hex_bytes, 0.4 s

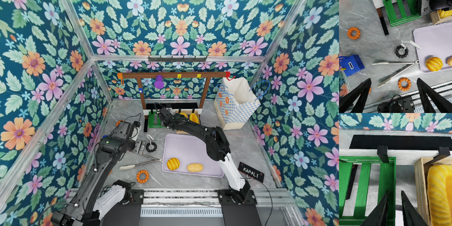R 5 800 576, -2 75 66, 100 -1 5, 27. L -173 690 341, 12 88 46, 96 2 -28, 89. Camera 901, 1 78 63, 100 -1 0

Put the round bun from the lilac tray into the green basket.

7C98FE6367F47D2801B38762A7E91E75773D98B074
